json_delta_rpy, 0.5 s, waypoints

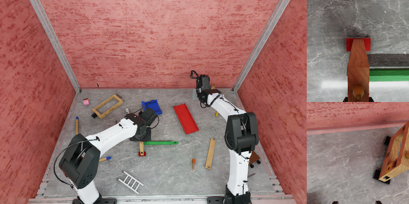R 577 -258 138, 69 -20 -69, -16 -98 12, 36. L 302 99 98, 26 -1 -96, -1 -100 1, 16. Camera -101 51 885, 63 -2 -77, -1 -100 1

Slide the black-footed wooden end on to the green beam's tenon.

{"right": {"position": {"x": 10.5, "y": -53.3, "z": 7.4}, "rotation": {"roll": 2.8, "pitch": -11.9, "yaw": -16.7}, "grip": 0.39}, "left": {"position": {"x": 2.7, "y": 9.1, "z": 0.0}, "rotation": {"roll": 1.1, "pitch": 0.0, "yaw": 1.4}, "grip": 0.00}}
